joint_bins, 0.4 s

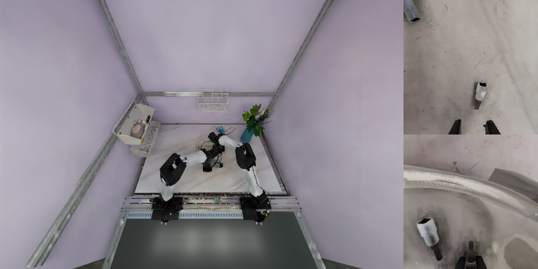R joints 33 133 107 -63 14 37, 402 -95 19, 13 -20 -97, -10 -98 19, 10. L joints -49 110 75 -49 5 43, 231 11 40, 0 -15 -99, -100 5 -1, 23. Camera -127 70 919, 63 0 -77, 0 -100 0

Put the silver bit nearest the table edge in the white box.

128 127 127 128 128 127 0 127 127 126 130 128 129 66
